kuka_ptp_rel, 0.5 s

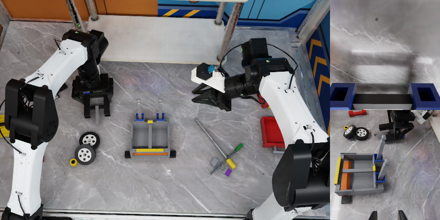R joints 6 100 83 -60 -53 -74, 342 -135 188, 6 81 -59, 100 -7 1, 23. L joints -16 137 119 -82 5 -23, 400 177 32, -19 -3 -98, 13 -99 0, 83. Camera -43 -40 890, 43 -1 -90, 2 -100 2

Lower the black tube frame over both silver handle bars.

R: PTP_REL {A1 2.07, A2 6.89, A3 10.59, A4 -6.95, A5 -0.57, A6 -4.18}
R: GRIP(24.2)
L: PTP_REL {A1 -4.56, A2 -12.99, A3 -9.40, A4 7.39, A5 -4.26, A6 -4.23}
L: GRIP(71.1)
